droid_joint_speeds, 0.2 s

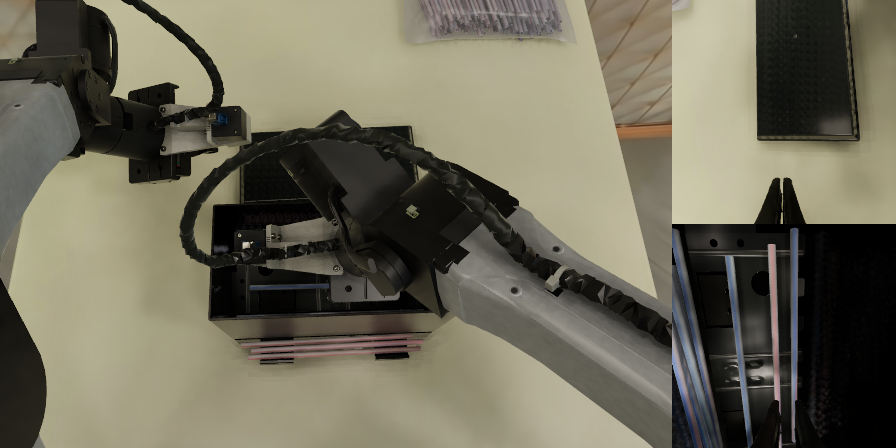R joints 39 98 73 -46 4 -52, 303 4 114, 29 16 -94, 96 -2 29, 13. L joints 2 117 86 -42 33 93, 449 156 85, 27 -53 -80, -94 1 -33, 4. Camera 109 35 670, 37 -4 -93, -5 -100 2

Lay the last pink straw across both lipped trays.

[0.00, 0.01, 0.01, 0.00, 0.00, 0.00, 0.86, 0.00, 0.00, 0.00, 0.00, 0.00, 0.00, 0.96]
